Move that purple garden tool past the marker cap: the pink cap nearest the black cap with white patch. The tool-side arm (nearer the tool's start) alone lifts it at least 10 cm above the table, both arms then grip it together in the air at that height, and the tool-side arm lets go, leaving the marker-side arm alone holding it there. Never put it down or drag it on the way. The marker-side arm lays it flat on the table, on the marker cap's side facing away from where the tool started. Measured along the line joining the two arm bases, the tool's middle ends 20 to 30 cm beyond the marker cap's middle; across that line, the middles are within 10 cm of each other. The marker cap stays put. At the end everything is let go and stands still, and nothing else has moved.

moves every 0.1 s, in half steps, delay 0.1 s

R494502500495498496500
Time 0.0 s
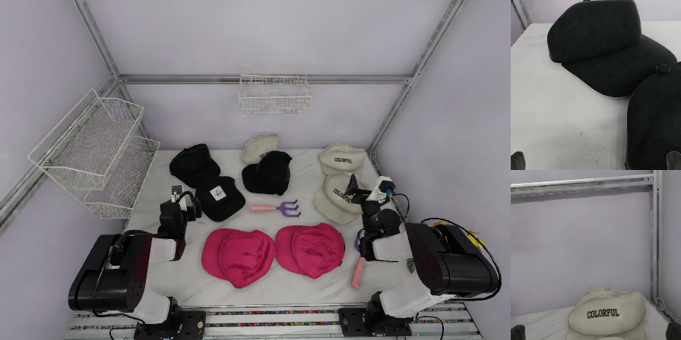C550 R600646367515482597599506486095 L432678362484537591599508514094

R487504499490496492500
R471506497479490483500
R458508497471484474500
R446516496463478469500
R440532500457474466500
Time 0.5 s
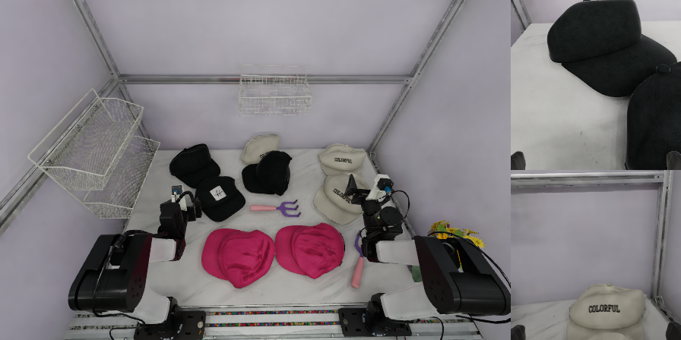C550 R597645366508489599600496491095 L432678362484537591599508514094

R438542504453472465500
R438542504452470464500
R437542502453468465500
R437540497456466464500
R436542495458464465491
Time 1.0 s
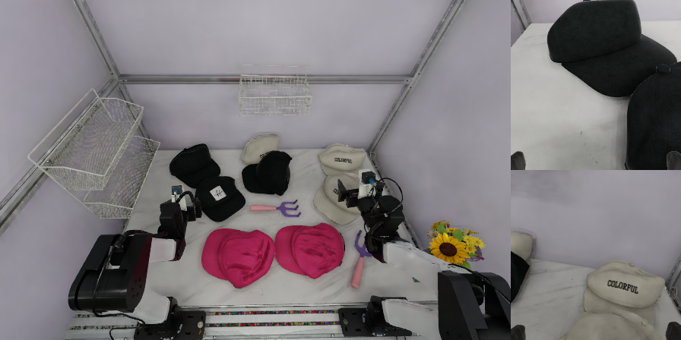C550 R586649367491513599597477512095 L432678362484537591599508514094

R436540493457462466490
R437534491461460468488
R439528487463458469493
R436530484464456471490
R436534484463454473493
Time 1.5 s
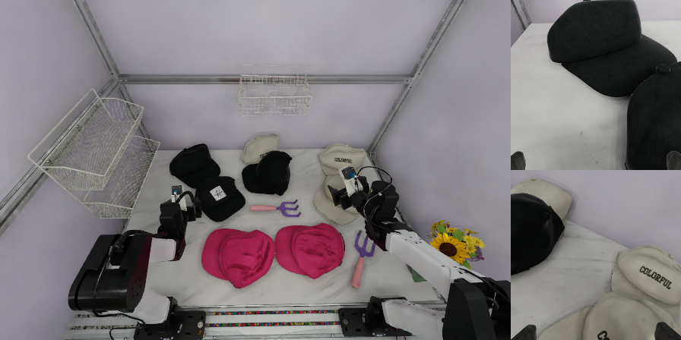C550 R576653367475538589585465539076 L432678362484537591599508514094

R434540483463452475490
R434544481464452476493
R433542479466450478490
R434538477467448481493
R436536477468448483490
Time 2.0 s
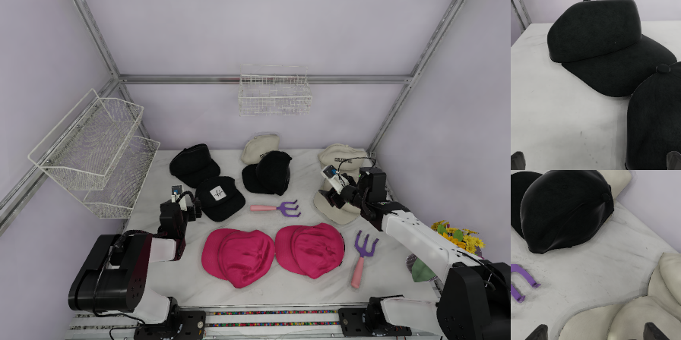C550 R564658367460559570566465567061 L432678362484537591599508514094

R435534475467446485493
R434536472468446490490
R432536470467444492493
R435534469467444496489
R440530466468448499493
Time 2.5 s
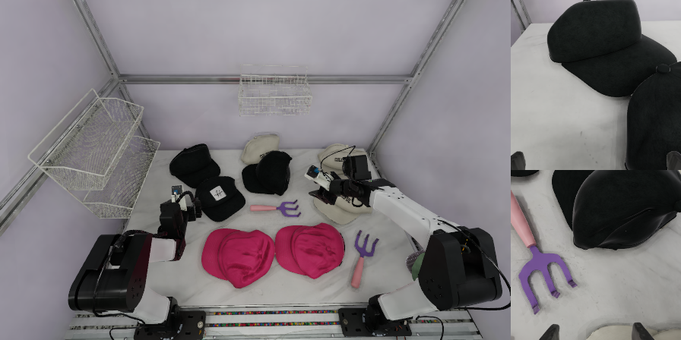C550 R553664367447572545540474588045 L432678362484537591599508514094

R453524467474458501500
R460518463475462503500
R465514467477466504500
R468510473478468507500
R470510471478470507500
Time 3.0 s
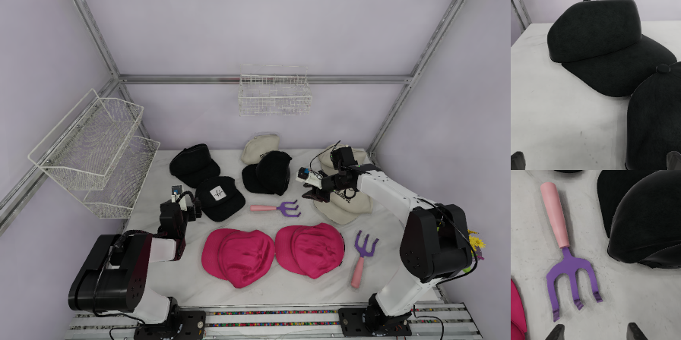C550 R547668366441577525520485597042 L432678362484537591599508514094

R475508471481476505500
R475506471480476507500
R475506471479476509500
R471506474477474510500
R478506472479480509500
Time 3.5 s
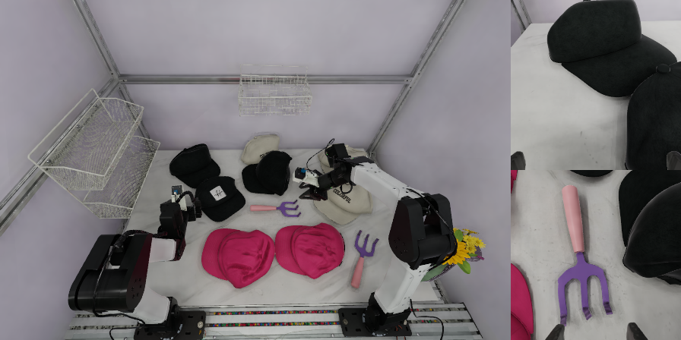C550 R544670366437577512509491599042 L432678362484537591599508514094

R483502472484484507500
R486500469487490506500
R488496476489492506500
R486496480489494506500
R488496480490494505500
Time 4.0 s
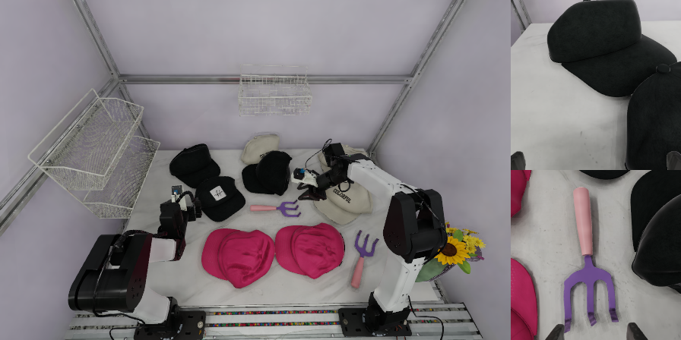C550 R543670364436576507504495600042 L432678362484537591599508514094

R491498486492496503500
R494502489495496502500
R498502495
hold
hold
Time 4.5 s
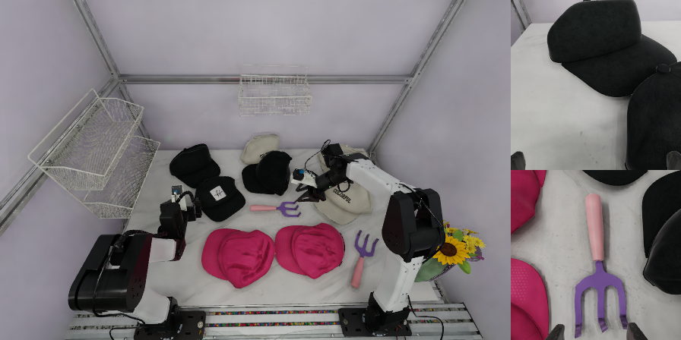C550 R541670362434575502502499600042 L432678362484537591599508514094

hold
hold
R494508504500500500495
R488516504501500503495
R472534506500498504495
R457550507500496504500
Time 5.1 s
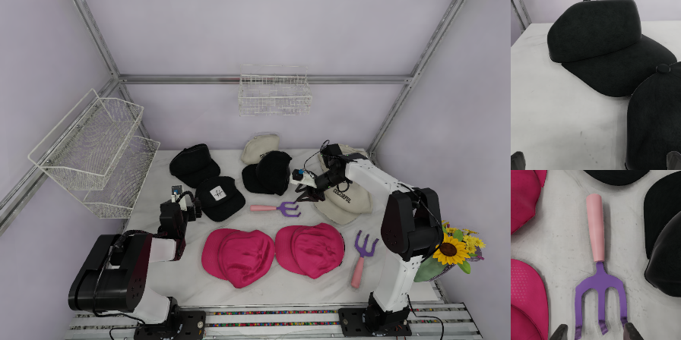C550 R540671363434575502501498600037 L432678362484537591599508514094

R447564505498496506500
R445572503498498506500
R445568504497498507500
R447562505499500508500
R462542509502502507500
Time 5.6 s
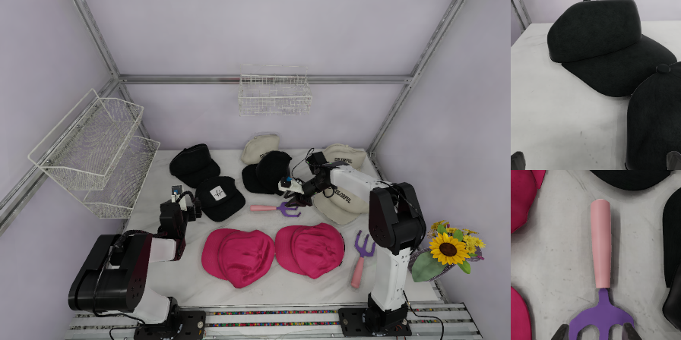C550 R529683363431573497495500600036 L432678362484537591599508514094

R466538504
R468534505
R469536503499502502500
R472540500
R478536500
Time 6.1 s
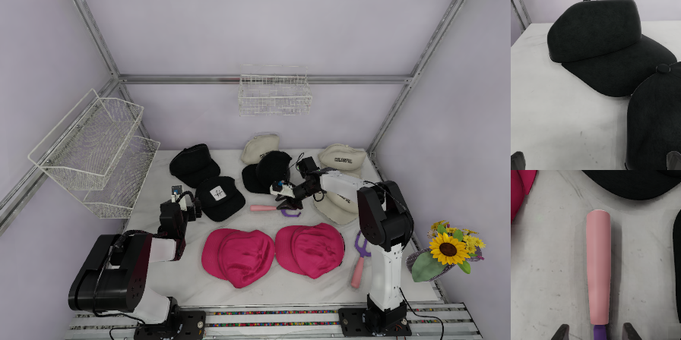C550 R522690362430571496494499600036 L432678362484537591599508514094

R483526504
R485520505
R488518504
R490520503
R491522501
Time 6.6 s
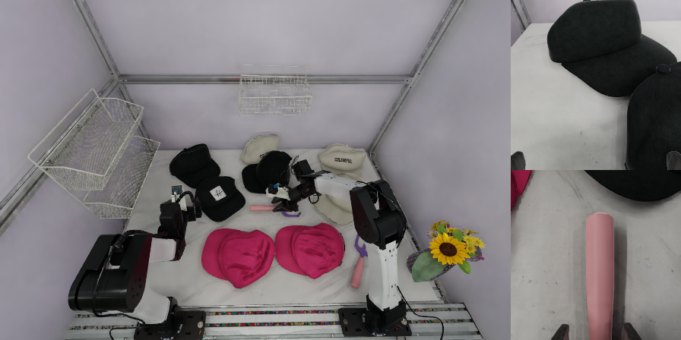C550 R519692363430571496493499600036 L432678362484537591599508514094

R489524500
R493522502
R497518501
R502516501499506497500
R504512501499506497500
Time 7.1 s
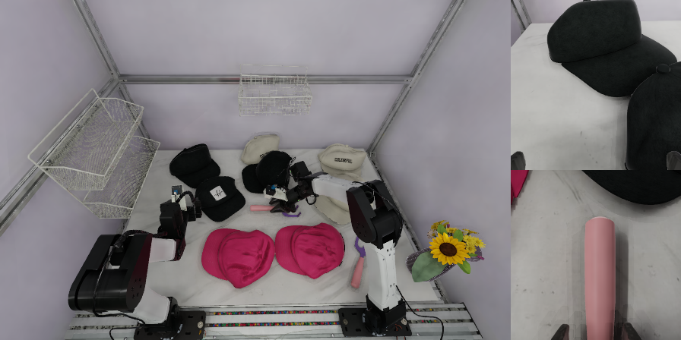C550 R517694363429571496493499600036 L432678362484537591599508514094

R504514501
R504514500
R504512500
R504510500
R504506501
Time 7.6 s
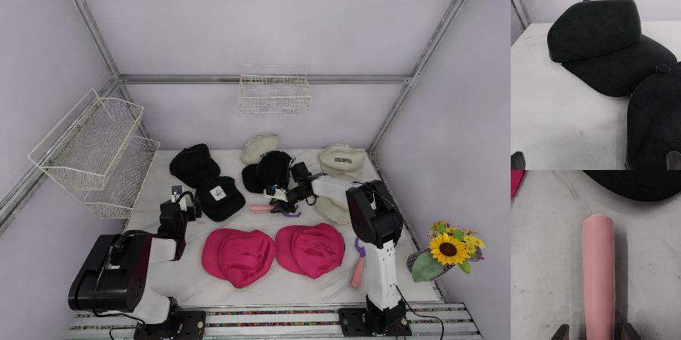C550 R517695363429571497495499600036 L432678362484537591599508514094

R502504501
hold
hold
hold
hold
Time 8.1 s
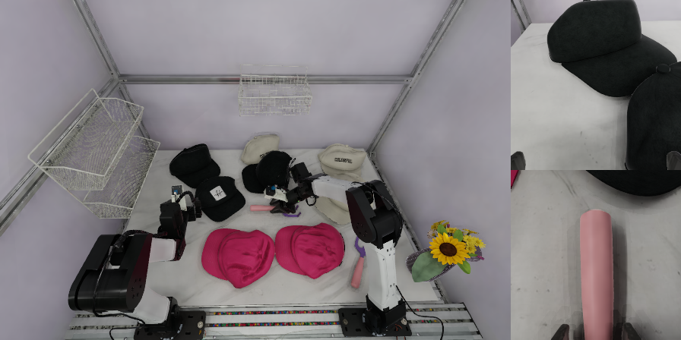C550 R518695363430571498496499600036 L432678362484537591599508514094

R499502502
R500506504
R499506504500500500464
R499504504502500501464
R499500504502500501482
R500500504502500501482
R499498502499500502482
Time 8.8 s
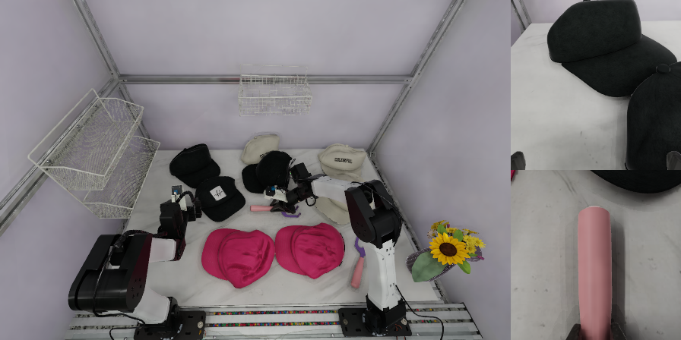C550 R518696363430571498496499600019 L432678362484537591599508514094

R499494502 L500482496
R499490502 L499464491499500497500
R501480503 L504434484496496488500
R499470502 L509414482492492477500
R499466502 L509424486488492474500
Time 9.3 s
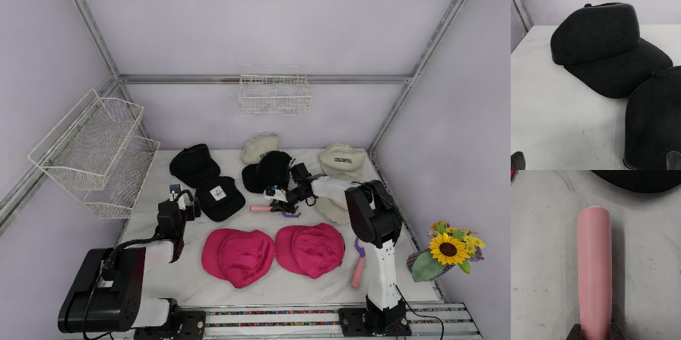C550 R518696363430572498496499600019 L432669360484537591599505516094

R499448504 L515440482479488464500
R498432506504500501490 L525460473469488458500
R496410509513500499490 L539458470466486450500
R493392512522502498490 L548446471468484449500
R491376514531502497490 L551456473469482447495
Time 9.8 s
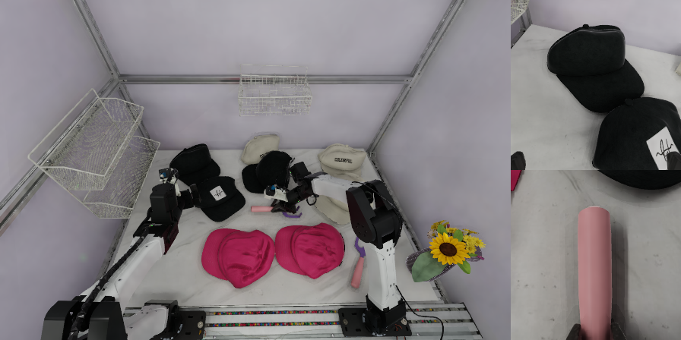C550 R519693362433574497496501600019 L438651360489547588596483521094

R488372515536504495490 L552470471467480447495
R491380514536506495490 L548482471465478446492
R491390512537506493490 L545488477467478447494
R491398512535508492490 L546494481467480447492
R489400511537508493490 L550496483467480447495
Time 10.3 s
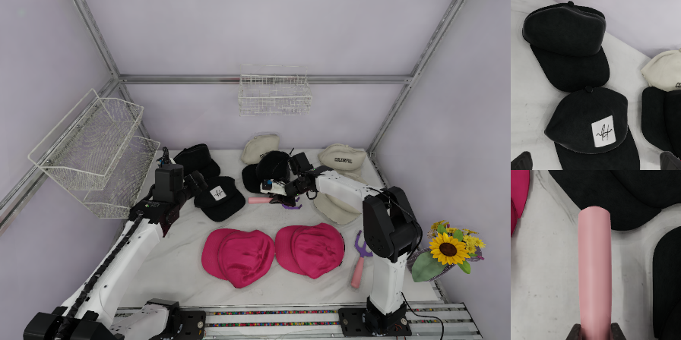C550 R516677363437577512497482598019 L448643358497561579584458535082

R485400511536508495490 L555494485469482447492
R480396512539508498490 L559490486471482446494
R473394515540508501490 L559492486471482446492
R465392519544508502490 L558492488471482446495
R464400521545510505490 L559494491473482447492
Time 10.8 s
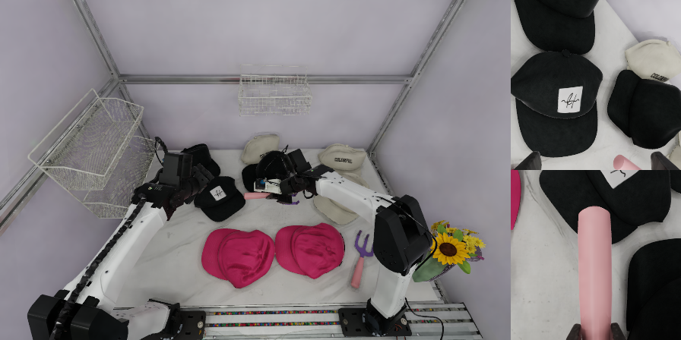C550 R511667362442578525496467594019 L458640358511571569563441550070

R467406524545510506490 L559494491473482447494
R480416524538510508490 L542496490479486460500
R486424525537512510490 L537494493481486461495
R487430523536512512490 L534494494482488463495
R487430518534512511490 L534492496483490466500
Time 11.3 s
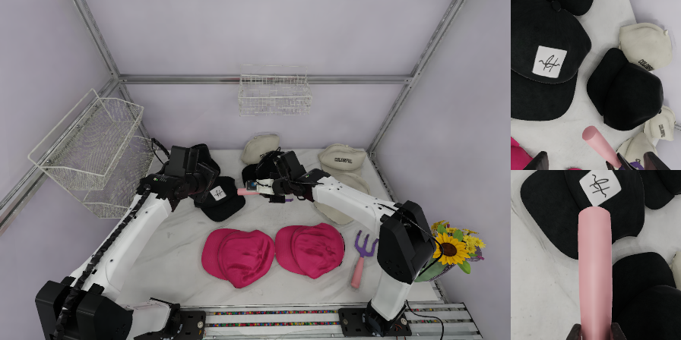C550 R506663362445574539498453588019 L465640358524574562542434563061

R484424520535512514490 L531492497485490466500
R485418522535512515490 L529490496485490466500
R487418523537512516490 L529490496485490466500
R490420522532510517490 L524490499487492472500
R488420521534510517490 L523490500488492470500
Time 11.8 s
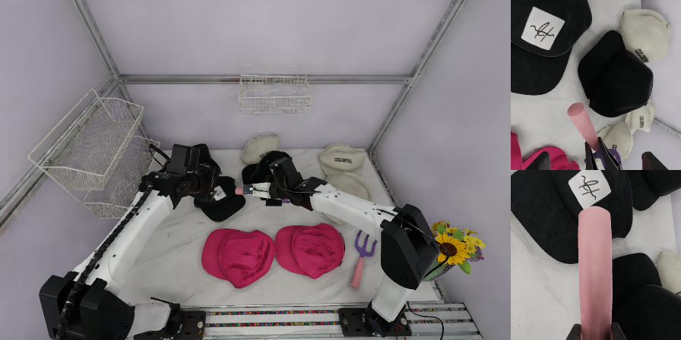C550 R504663362447570548501444583019 L470640357533574558526434570061

R486420520533512519490 L525488501487492467500
R487420518531510519490 L520486503491494473500
R490420520528508517490 L513488505495494481500
R495418519523506518490 L506488507498496489500
R497420518521506517490 L502488505500498494500
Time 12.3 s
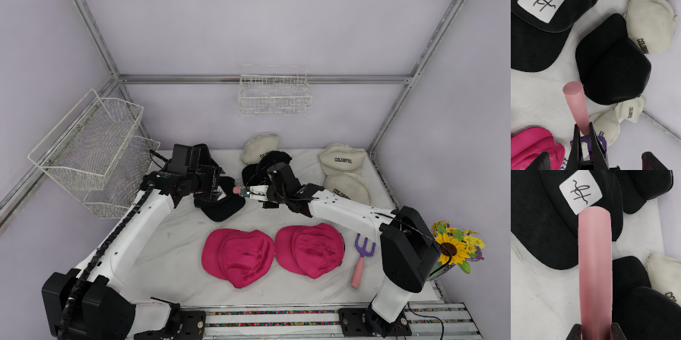C550 R502662363447565554504438578019 L473640357541573555515435575061

R497424514518504515490 L500490504
R497426514518504515490 L500490506
R498434512515504512490 L500490506
R498454510512502509490 L500492506
R499480508505502504490 L501494503
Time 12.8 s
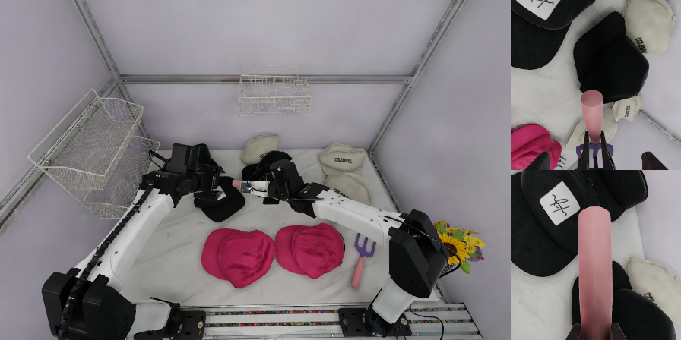C550 R502653364444557560510433573019 L473639357542572555514435575061

R498496506
R499502504
hold
hold
hold
R499504502
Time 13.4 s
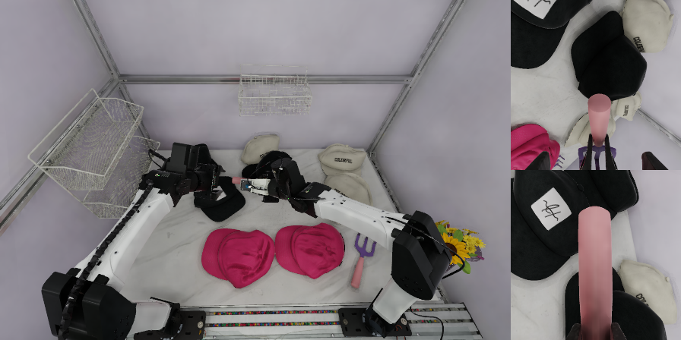C550 R502652365444556561511432572019 L473639358542572555513435575061

R500508500
R501510498
R501510498
R501510498
R501510498
R500510500
R500508500
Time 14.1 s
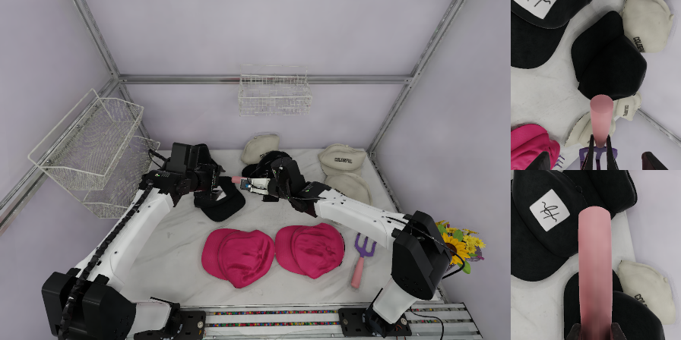C550 R502652365444556561511432573019 L473639358542572555513435575061

R500508500
R500506500
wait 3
L507506505
L513512511
L527524523497498501492
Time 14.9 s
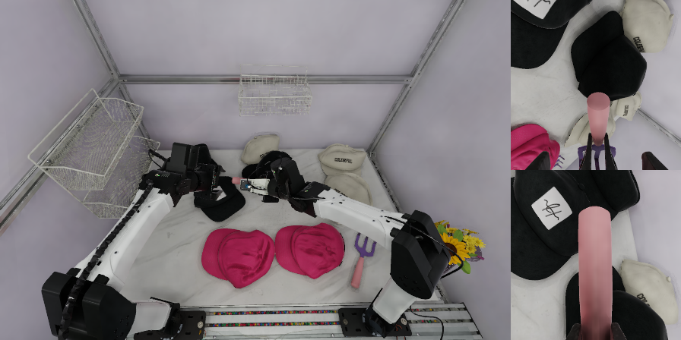C550 R502653365444557560510432573019 L473639358542572555513435575061

L536536533496496500492
L528528528
L522526528
L517518528501494503500
L517522528
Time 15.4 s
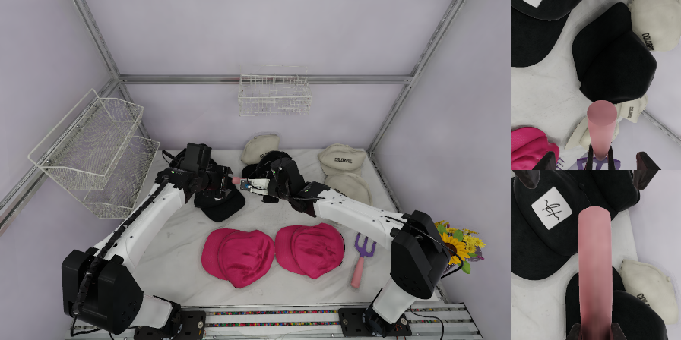C550 R502653365444557560510432573019 L479645362542573553513437576053

L518526526499496502493
L513522522499496502493
L510516519
L508512518
L506508513
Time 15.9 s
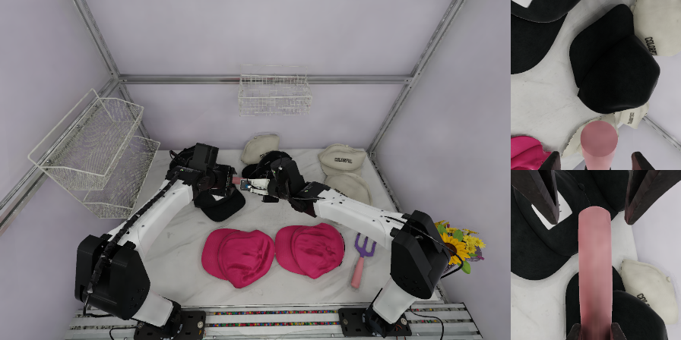C550 R502653365444557560510432573019 L482649366542574552513438577047

L506510513
L506512513
L508514514
L505512510
L502508507
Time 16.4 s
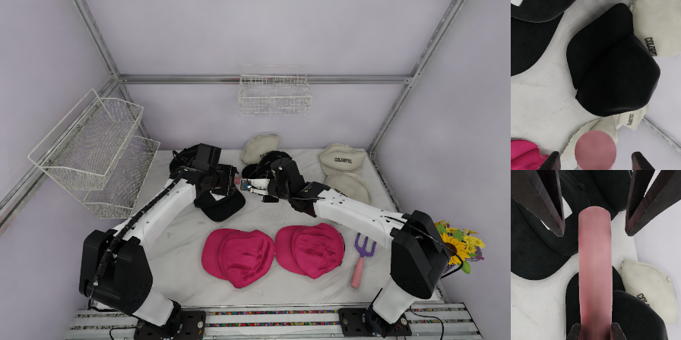C550 R502653365444557560510432573019 L483651368542574553513438577047

L500504506
L500504504
L500504504
L500504504
L499504502
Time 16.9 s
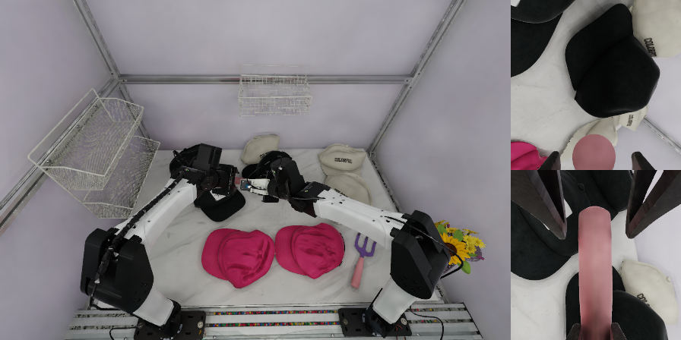C550 R502653365444557560510432573019 L483651368541574553513438577047

L499504502
hold
hold
hold
hold
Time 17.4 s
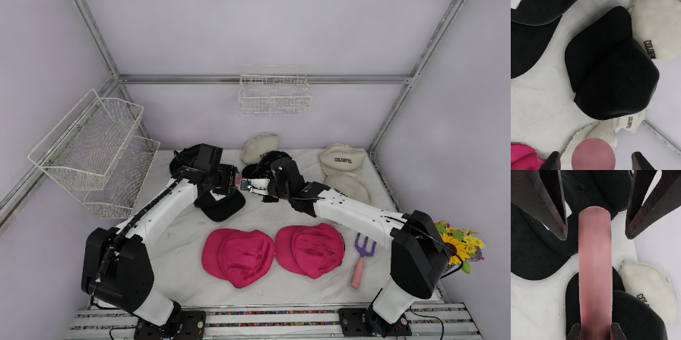C550 R502652365444557561510432573019 L483651368540574554513437577047

L501502498500500500460
L501502498500500500460
L500502500500500500475
L501502498500500500476
L501502498500500500476
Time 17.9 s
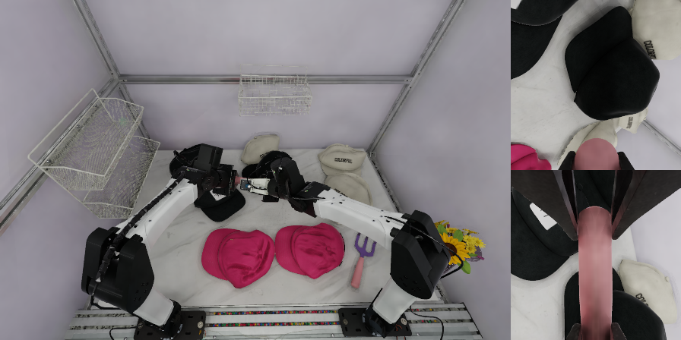C550 R502652365444556561511432573019 L483651368540574554512438577025

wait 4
R501502498500500500524
R501502498500500500524
R501502498500500500519
R503504499
R503504499 L497496501
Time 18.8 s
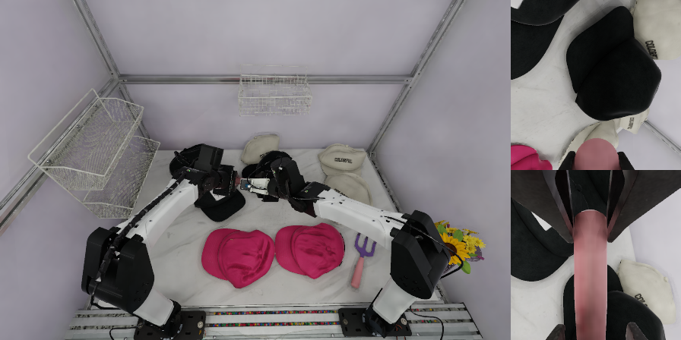C550 R502652365444556561511432572041 L484652368540574554513438577025

hold
R505484482498500499513 L492494499
R510468469498500499513 L486492497500498500490
R523448451498500499508 L469490490498494499490
R533426436 L453486484497490501490
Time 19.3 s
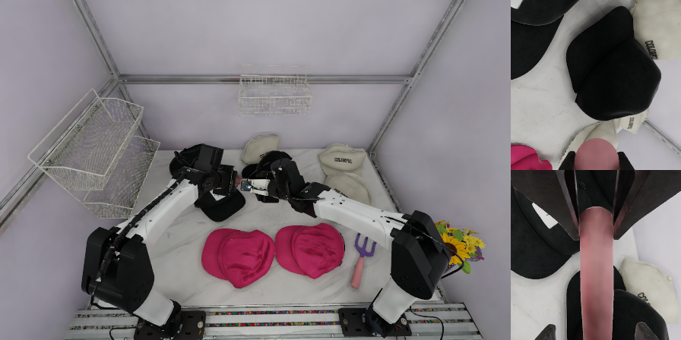C550 R503652363445558560510433574054 L483652368540575554512438577025

R536424441 L448484480497490501490
R543430444 L441478464494488500490
R551450447 L434476453491488501490
R554466448 L427482440485486501490
R555468452 L428488432482484502490
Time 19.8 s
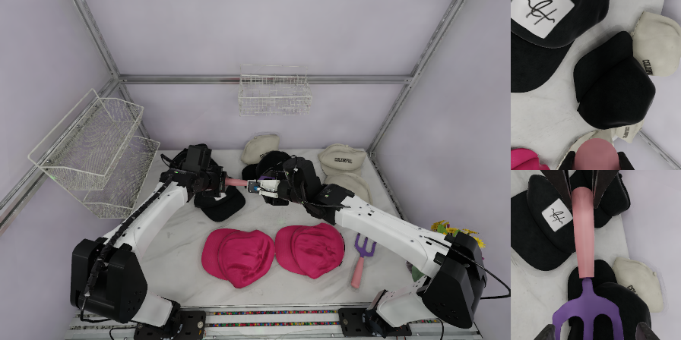C550 R509639353443556561511432572054 L471650364534576555506440580025

R546472464 L433496423478486500490
R537480469 L438502416477486500490
R529488479 L439506414475486499490
R523494485 L441508413475484499490
R517494489 L445508410475484497490
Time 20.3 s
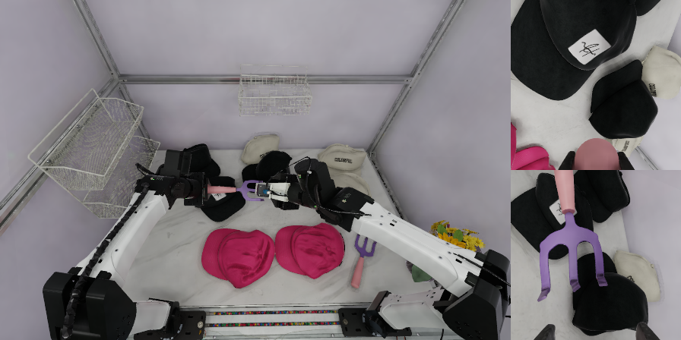C550 R514636349444556561510432573054 L458649353526582551497448585025

R514492491 L447510409475484497490
R514488492 L448510407474482496490
R511488494 L452512409474482494490
R506492496 L452514407473480492490
R501496498 L453518405473478492490
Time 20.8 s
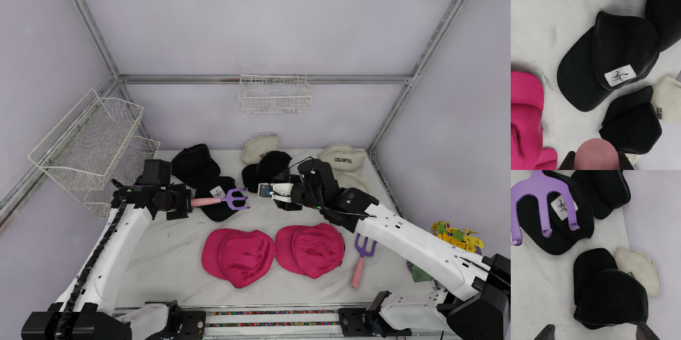C550 R516635348444557561511432573054 L446650340520587545485457589025

R498500499 L455518406473476492490
L457518406474474490490
L457518406475470488490
L459518407475468488490
L458520409475464486490
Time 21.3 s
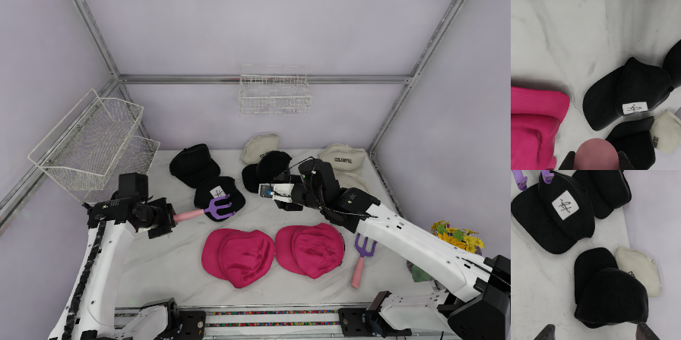C550 R516635347444557560510433573054 L433653326513591539465468588025

L458522413476462484490
L457526417477460482490
L459528422477458482490
L462536432477458481490
L464542437480458479490
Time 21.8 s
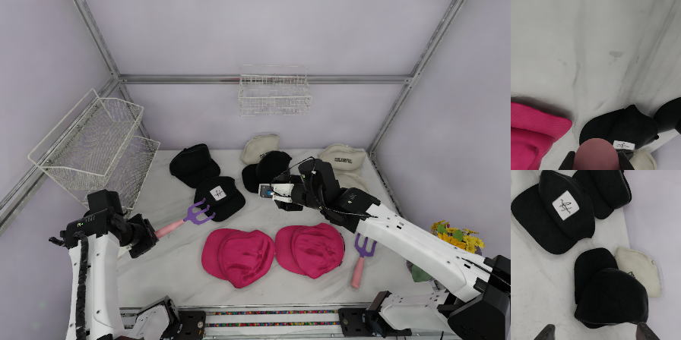C550 R516635347444557560510433573054 L420658314507594532439479576025

L469554447481462478490
L473562458483468476490
L481572471485476477490
L486574482489480479490
L492576488492486482490
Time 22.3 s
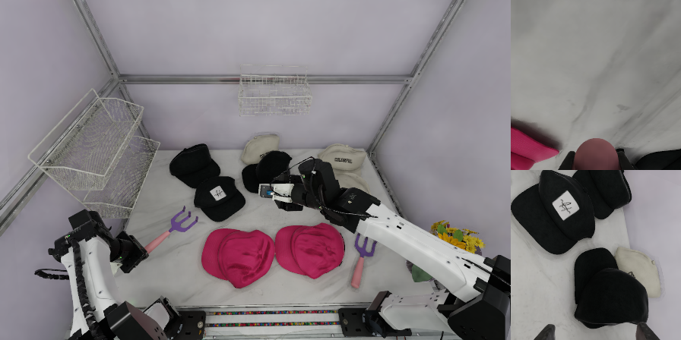C550 R516635347444557560510433573054 L411671306510597524421493561025

L494576493493488484490
L499550497496494488490
L503544499499496491490
L503540499501496492490
L508546495499496491490
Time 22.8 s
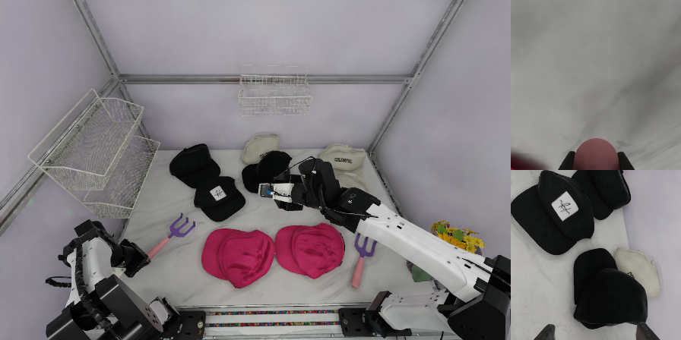C550 R516635347444557560510432573054 L409683306512597522419497558025

L509542493499496491490
L510532497501498492490
L510526497501498492490
L510522495499498491490
L514518492497498490490
